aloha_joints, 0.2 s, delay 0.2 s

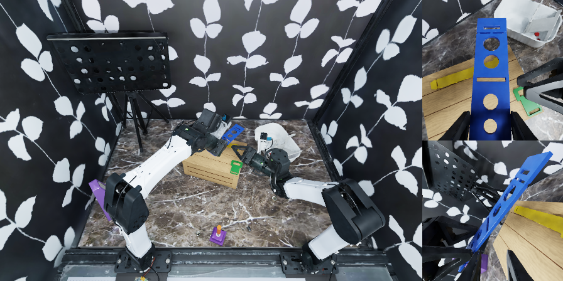R joints 26 92 39 51 -25 58, 374 -41 210, 63 78 -4, 38 -34 -86, 31. L joints -36 99 96 -46 2 4, 377 29 235, 49 -41 -77, -64 -77 0, 46. Camera -120 63 871, 63 0 -78, 1 -100 1
[-0.632, 1.732, 1.668, -0.806, 0.037, 0.063, 0.49, 0.449, 1.598, 0.684, 0.891, -0.440, 1.011, 0.34]

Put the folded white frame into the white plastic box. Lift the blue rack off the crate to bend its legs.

[-0.632, 1.743, 1.666, -0.816, 0.041, 0.067, 0.37, 0.446, 1.582, 0.686, 0.885, -0.445, 1.002, 0.35]
